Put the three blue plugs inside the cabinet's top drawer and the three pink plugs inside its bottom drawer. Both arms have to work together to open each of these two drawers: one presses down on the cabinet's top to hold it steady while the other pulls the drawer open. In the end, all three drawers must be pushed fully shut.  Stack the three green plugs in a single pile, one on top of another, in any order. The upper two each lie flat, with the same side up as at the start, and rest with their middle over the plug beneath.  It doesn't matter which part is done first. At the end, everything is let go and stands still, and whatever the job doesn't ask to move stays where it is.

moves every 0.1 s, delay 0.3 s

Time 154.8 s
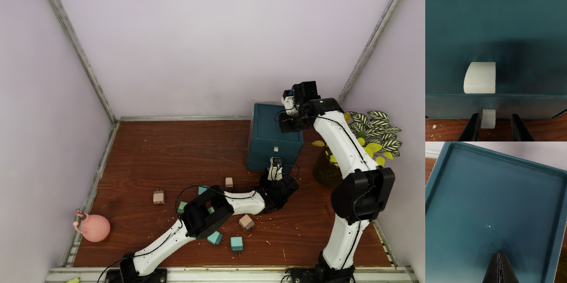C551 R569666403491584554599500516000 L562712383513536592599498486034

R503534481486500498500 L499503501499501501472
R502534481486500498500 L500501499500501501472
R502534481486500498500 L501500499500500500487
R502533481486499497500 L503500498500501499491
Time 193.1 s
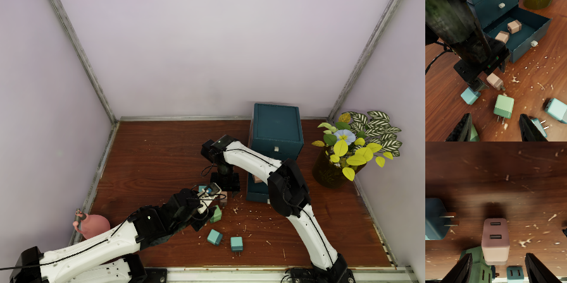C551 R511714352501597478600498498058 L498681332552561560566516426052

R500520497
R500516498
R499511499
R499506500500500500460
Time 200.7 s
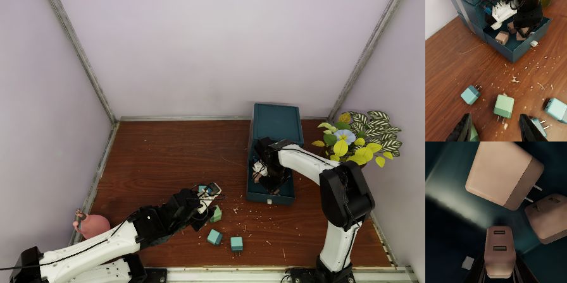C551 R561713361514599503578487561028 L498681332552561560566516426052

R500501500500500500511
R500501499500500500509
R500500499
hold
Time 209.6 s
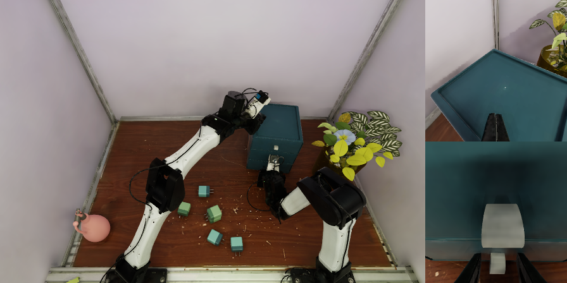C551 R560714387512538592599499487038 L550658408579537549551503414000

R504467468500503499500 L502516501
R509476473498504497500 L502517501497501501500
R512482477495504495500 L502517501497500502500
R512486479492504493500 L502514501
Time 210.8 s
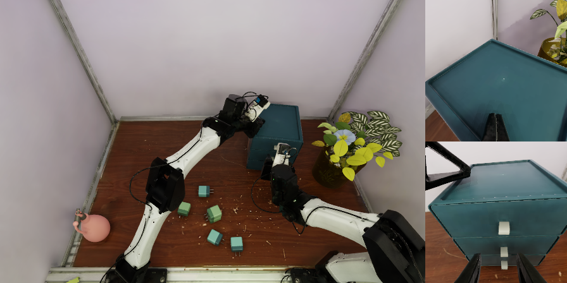C551 R557676377510526596599507488038 L550664407578541547551501414000

R505494489496501495500 L499517500
R505499490496501495500 L497520498497500502500
R505505491495502495500 L496523497496500502500
R505508491495502495500 L495525497496500503500
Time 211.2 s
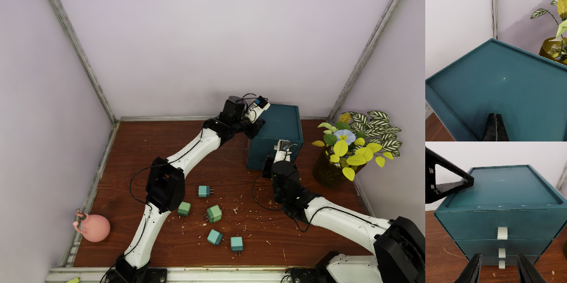C551 R558673376510528596599504488038 L551665408579539547551502414000

R505508491495502495500 L494528496495500504500
R504508492496501496500 L494531496494500504500
R504507492496501496500 L493533496494499505500
R503506493497501497500 L494534497493499505500
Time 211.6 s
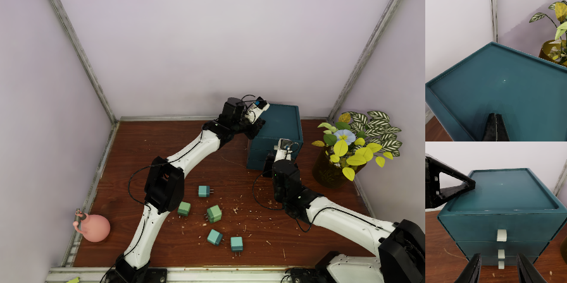C551 R558672376511528595599503488038 L551665408580535548550503414000

R503505494497501497500 L494534497492499506500
R503504496 L495535497491499507500
R502504498 L495535497491499507500
R501502499 L494535497491499507500
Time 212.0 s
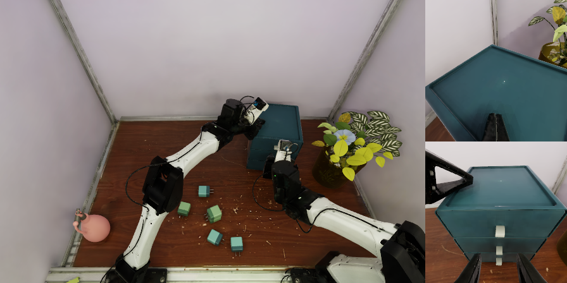C551 R558673374512530595599501487038 L550664407581533549550504414000

L494535497491499507500
L495535497491499507500
L495535497491499507500
R500502507 L495535497491499507500
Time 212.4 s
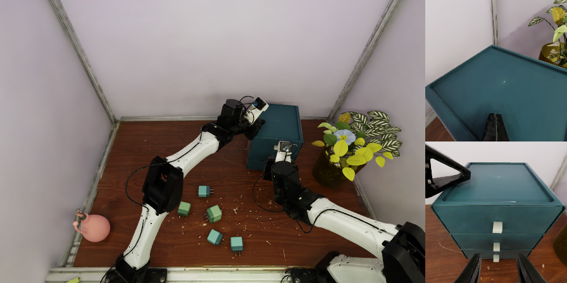C551 R559674374513532594599499487038 L550664407581532549550504414000

R500504513 L495535497491499507500
R500507522501499501500 L495535497491499507500
R499507528 L495535497491500507500
R498501530502498502495 L495535497491500507500
R496495529503497503495 L495535497491500507500
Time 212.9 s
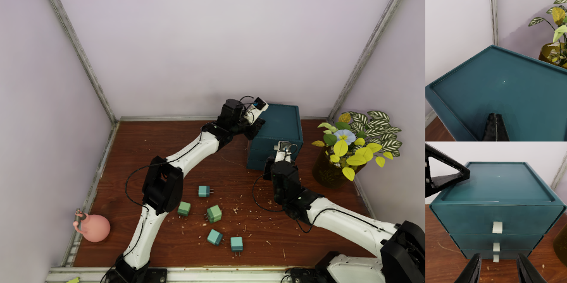C551 R560677376514533593599497486038 L550664407581532549550504414000

R495492525504497503500 L495535497491499507500
R495494521503497502500 L495535497491499507500
R495496514503497502500 L495534497492499507500
R495496510502497501500 L495535498492499507500
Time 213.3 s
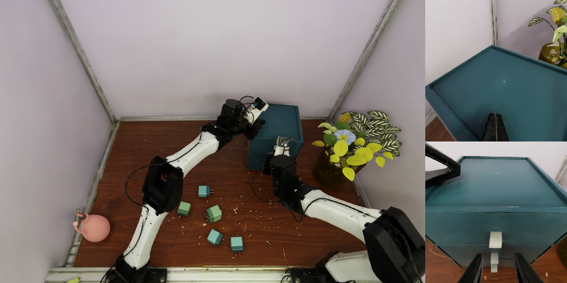C551 R561678383514533593599498485034 L550664407581532549550503414000

R496496507502498501500 L495535497491499507500
R497497507 L495535497491499507500
R497497507 L495535497491499508500
R497497507 L495535497491499508500
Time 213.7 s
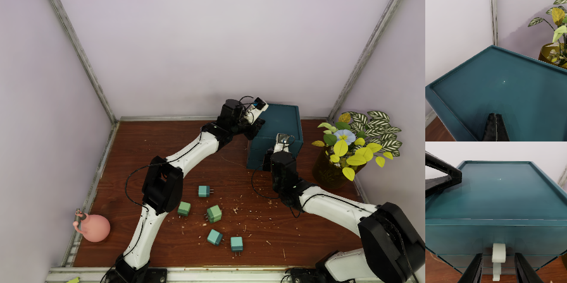C551 R560677384513532594599498487034 L550664407581532549550503414000

R498498506 L495535497491499507500
R498499503 L495535498491499508500
R499500501501499501472 L495535497491499508500
R499500500500500501472 L495535497491499507500
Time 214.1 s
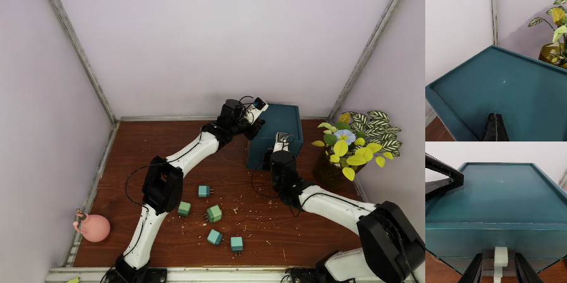C551 R560677386512531594599499487034 L550664407581532549550503414000

R500501500500500500487 L495535497491499507500
R498500500500499501492 L496534497492500507500
R498501500500499501492 L496534497492500507500
R498500500500499501492 L496534497492500507500
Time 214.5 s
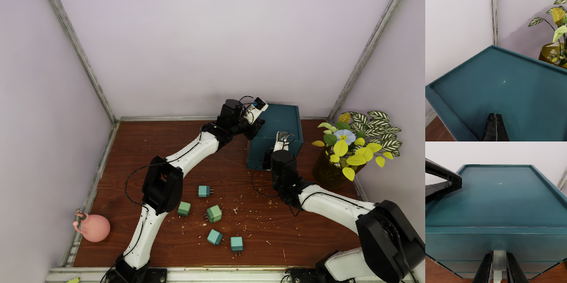C551 R560677386513531594599499487015 L550664407581532549550503414000

R497501491498499501490 L496535497491500508500
R496501482496499501490 L496535497492500508500
R496502468492500501490 L496534497492499507500
R495503455488500502490 L496533498492500507500
R496503461489499501490 L496534497492500507500
R496503459487499501490 L496534497492500507500
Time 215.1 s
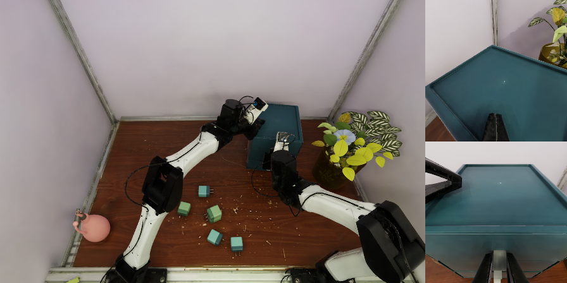C551 R560677384513533594599500486015 L550664407581532549550503414000

R495503457484498501490 L496535497492500508500
R496503462486498500490 L496535497492499508500
R496504458483498500490 L496534497492499507500
R495504454482498500490 L496534497492500507500
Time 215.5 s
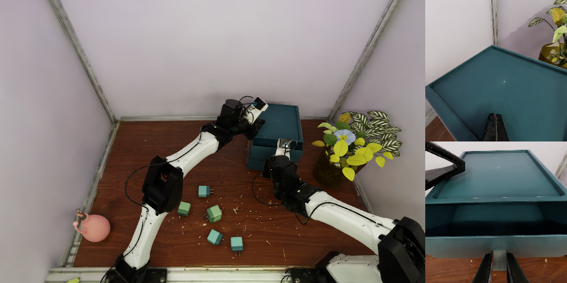C551 R558677373513542590599501485014 L550664407581532549550503414000

R496503460484497500490 L496534497491500507500
R496504455483496500490 L496534497491500507500
R495504451482496500490 L496534497492499508500
R497504459485496499490 L496534497492499508500
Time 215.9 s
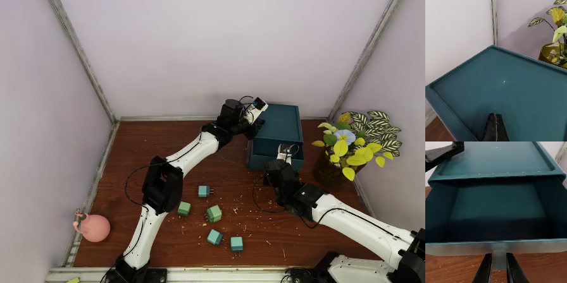C551 R557677363513554583599502483014 L550664407581532549550503414000

R498504461486496499490 L496534497492499508500
R498504464488496498490 L497534497492500507500
R499503470490496498490 L497534497492500507500
R501503477492495497490 L497534497492500507500
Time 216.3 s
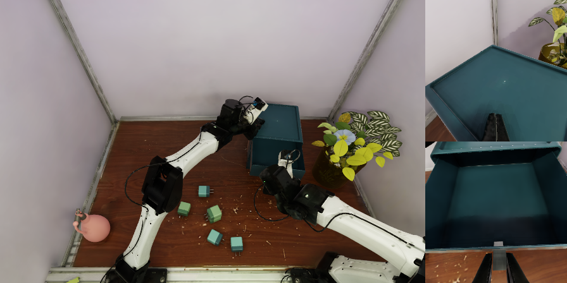C551 R555677353511563577598503483014 L550664407581532549550503414000

R502503484493495497490 L497534497492500507500
R502503486494495497490 L497534497492500507500
R502503487494495496527 L497534497492500507500
R502503488495495496527 L497534497492500507500
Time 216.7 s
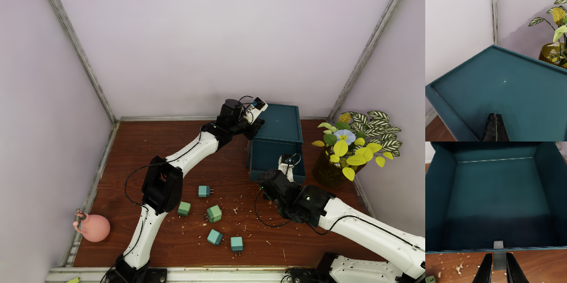C551 R555677349511566575598504483014 L550664408581532549550503414000

R504502490496497496520 L497534497492500507500
R508501496499501496500 L497534497492500507500
R508500500500502497500 L497534497492500507500
R506499502502502498500 L497534497492500507500
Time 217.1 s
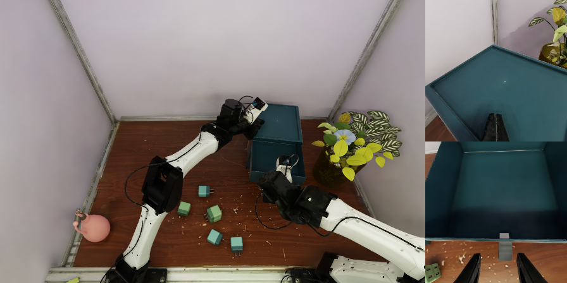C551 R553678346506570571599503489040 L550664408581532549550503414000

R504498503502502499500 L497525497493499507500
R503497503502502500500 L497515497493499506500
R502492497 L496500497495499506514
R500486491 L496485497496499504505
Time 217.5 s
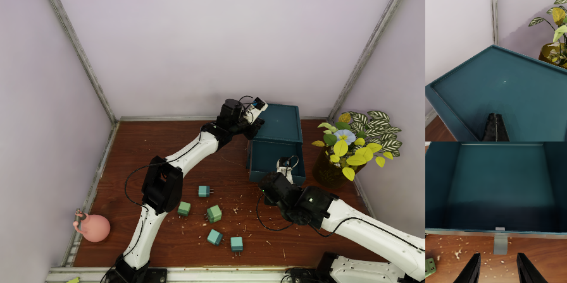C551 R554678345507571570599500489040 L550664408581532549550503414000

R500486491 L498481499
R496487486498498499506 L491471495502500503510
R494491481495495496506 L484464490504501504516
R494495482495495496500 L484466490505501504509
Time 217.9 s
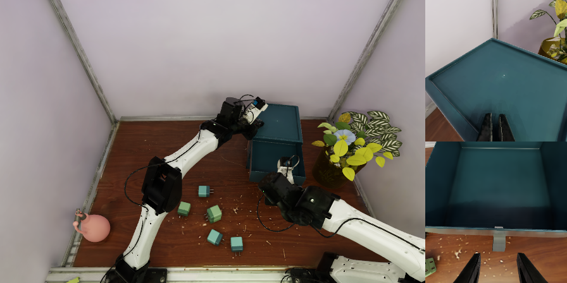C551 R553675344507570571599500490040 L548664406579540547551500414001

R493502484493493495508 L476459483507502504526
R492510485491492494507 L469459477507503506526
R487512484490489494500 L463459472508504507514
R487510486491490495500 L473459479509503504500
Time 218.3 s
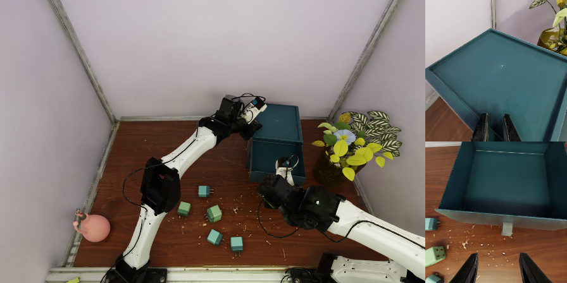C551 R551671339504571570600498496048 L544665403576549544550501413028

R486512486491489496506 L474468479508504504517
R484513486491487496506 L474479477507505505517
R480515484490485495500 L469489472505507507509
R483514487491487496500 L475484479506506505500
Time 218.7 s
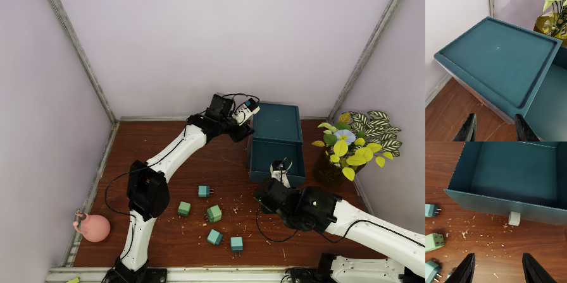C551 R548672336502575566600494504054 L534660396572555542547506412049

R481515487491487496505 L477481480507507503510
R480516487491486497505 L478484478506508503510
R476518485491484497500 L474492473505509504506
R479516487492487498500 L480488479505508502500
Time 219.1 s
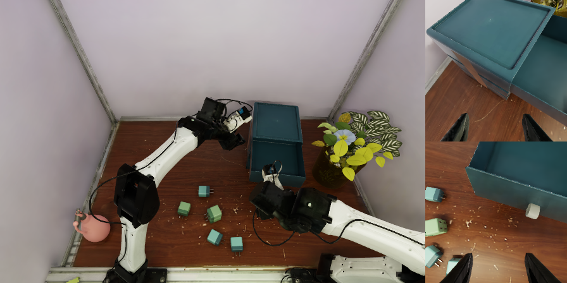C551 R544675332498579561598490517060 L524665389567564538543509410062

R478517488492486498500 L481490480505509502507
R476519488492485499500 L482493480505510502507
R473522486492483499500 L478501477504511503500
R477520487493486499500 L484496481504509502500
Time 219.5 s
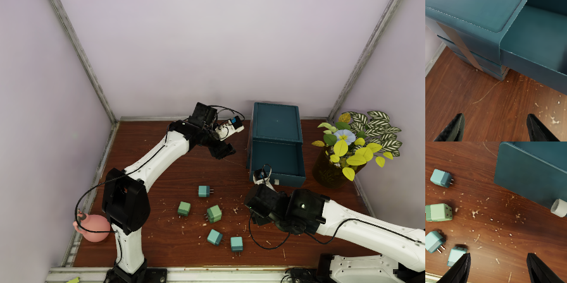C551 R539679329493584554594488531062 L515671381563571531536510407072

R477523487493486498506 L485497483504510502500
R477526486493485498506 L485500484504510502500
R475529485492483498500 L481507481503511503500
R479526486493486499500 L485502485503509502500
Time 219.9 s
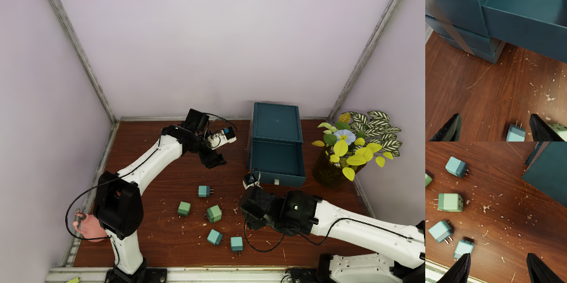C551 R534681327487586550590489542064 L508677376559577525529509405074

R478525487493485500500 L487503487503510502505
R476525486493484500500 L488505487503511502505
R474528484493482500500 L484512485502511504500
R478525486494485500500 L488507488502510502500
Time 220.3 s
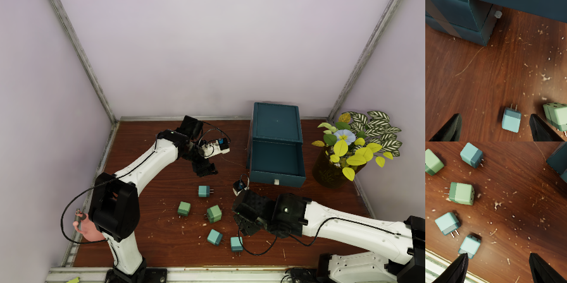C551 R528686324483588544583489554067 L501686370554582517521507403076

R478525485494484500500 L489509490502510503500
R476525485494483501500 L489513493502511504500
R474527484494482501500 L487520492501511506500
R478525485494485500500 L489518495500509505500
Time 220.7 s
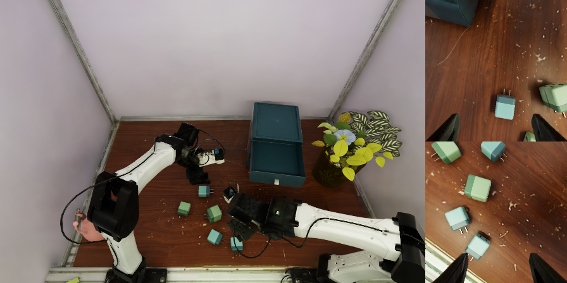C551 R523691321477590538575491565067 L495694365550586509513503401078

R478523484494484501500 L491520497500508505500
R478522484495484502500 L493518499500507505500
R479522484495484502500 L493516499500506504500
R482522485495486502500 L495513500500505504500
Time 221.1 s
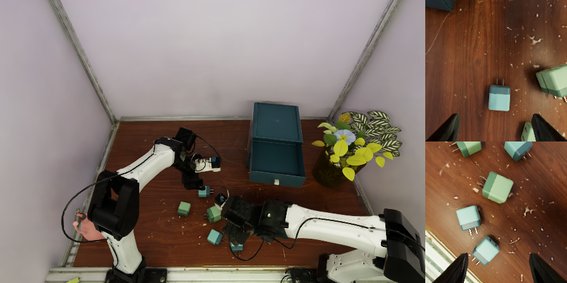C551 R517696319473591532565493575067 L490700362545589503504501400078

R485519487495489501500 L496509501500504502500
R488517488496490501500 L499504502
R489516488496491501500 L500500502
R490515488496491501500 L501498503
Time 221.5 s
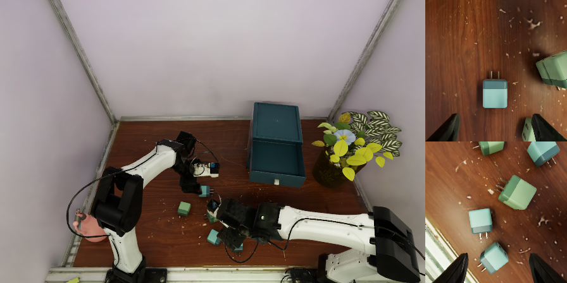C551 R512700316468591527556496583067 L488706360540592499499499400078

R490516488496491501500 L502498503
R491517488496492501500 L502498503
R492517488496493500500 L502498503
R495515489496494500500 L502498503
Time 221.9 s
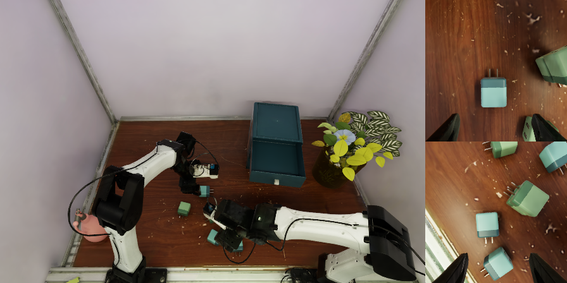C551 R509701315465591524551497586067 L487706360540592498498499400078

R497513490496495500500 L502498503
R498511492496497500500 L502498503
R499511492496497500500 L502498503
R499511492496498500500 L502498503
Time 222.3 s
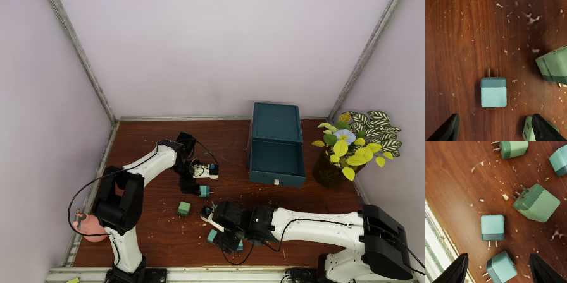C551 R507703314464590522547497588067 L487706360540592498497499400078

R499511492496498499500 L502498503
R500510494497498499500 L502498503
R499507495 L502497503
R500503497 L502497502
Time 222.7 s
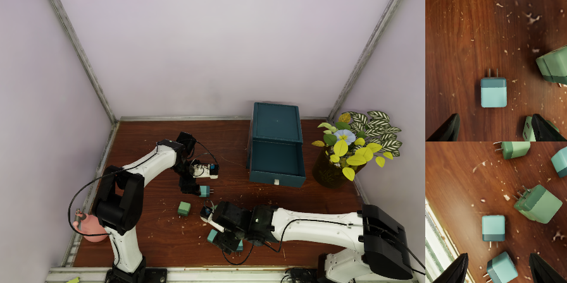C551 R507704314463591521546498589067 L487706360540592498497499400078

L501497502
L501498501
hold
hold
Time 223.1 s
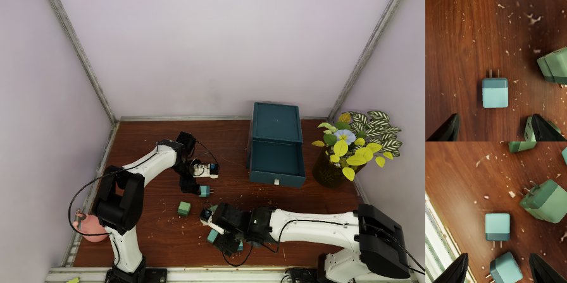C551 R507705312464591519545500589067 L488706361540592499497500400078

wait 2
R497512502 L504512499
R494524503 L507523500
R492533504 L510533499
R490534505 L510540495
R487527507 L510539494
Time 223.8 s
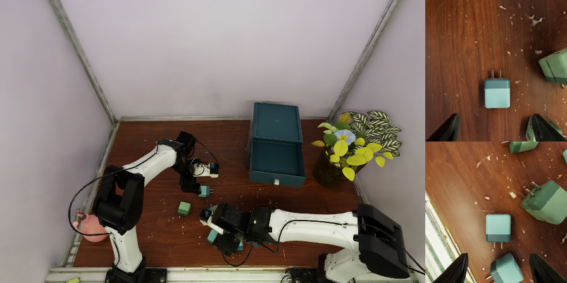C551 R507708313464591519545500589067 L488707363541591501497502400078

R484522508501500504500 L512534495
R487512507501500504500 L509523497
R491504505501501504500 L506514497
R494498504501501503500 L503508495
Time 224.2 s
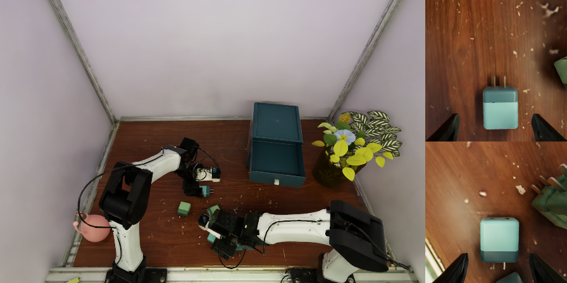C551 R506720313467593518545499590067 L490718362541591499497500400078

R497497504 L501507493
R499498504 L501507491
R499498503 L500506492
R499498502 L500503495
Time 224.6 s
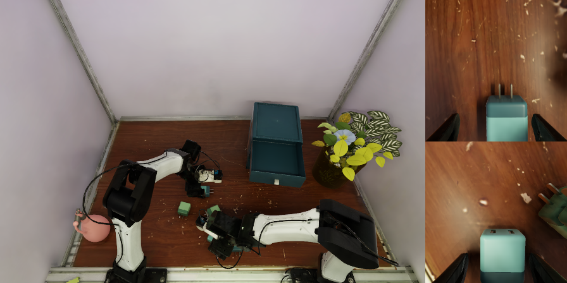C551 R504722313465592518544499590067 L492720363542591501497502400078

R499498501 L499501498
R499499501500500501460 L499501500501499501460
R499499501500500501460 L499500500501500501460
R499499501500500501476 L499500500501500501465
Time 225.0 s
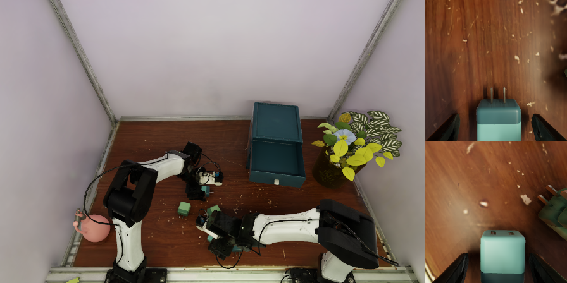C551 R503721314464592518544499590059 L492721361541591499498500400070

R500499500500500500486 L499499501501500501485
R500499501500500500486 L499499501501500501486
R501499501500500500486 L499499501501500501486
R503491499 L497491501
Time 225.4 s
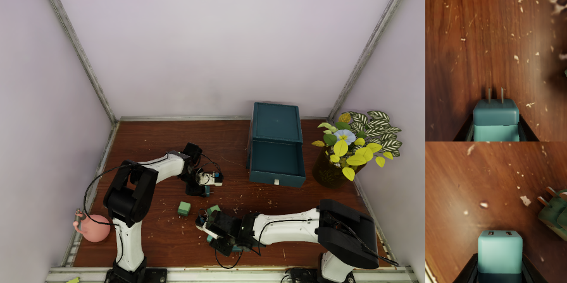C551 R503721314464591518544499590040 L492722361541591499498500400041

R505482498 L495484501
R509467496 L491471501
R511454496 L488458502
R511441499502500502490 L488447504
R512435503504500502490 L487443506503500498490
R515441507505500500490 L488453503
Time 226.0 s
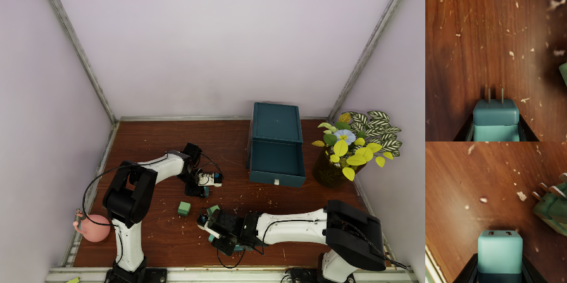C551 R505715313464591518544500590040 L490719359538592497498498400041

R517449510505500498490 L489465500
R519456512505500497490 L491474498
R516470509504499496490 L493480499
R517469511505499497490 L495482501
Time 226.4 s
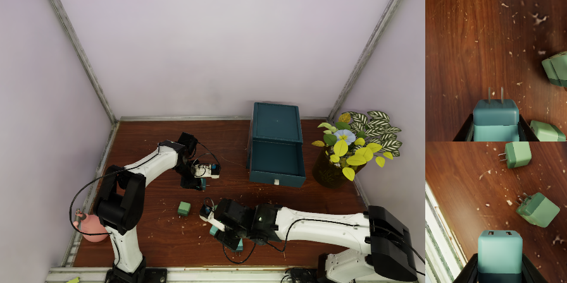C551 R507696315458588522545499589040 L488706361539592500498501400041

R517465514505499497490 L497483503502501498490
R518457519506499498490 L498484505503500497490
R513463515506499499490 L499484506503500497490
R516466515506499499490 L499484506503500497490
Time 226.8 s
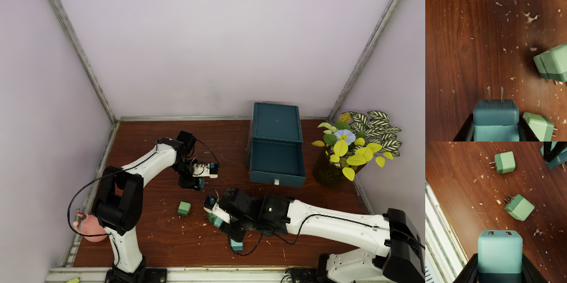C551 R511688318460589524545496589040 L487705360538593497498498400041

R520468516505499498490 L500486505503500497490
R522463522506499498490 L501490503502501497490
R516468516505499499490 L502496499
R516469515505497499490 L502500499
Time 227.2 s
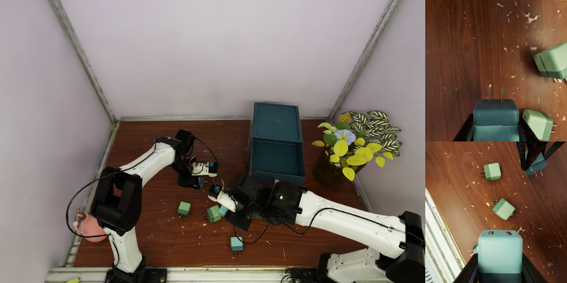C551 R515678324461588528545492589040 L486702361539592500498500400041

R519471517505497498490 L502501499
R522467524505498498490
R516473518505498499490
R516477518504497499490
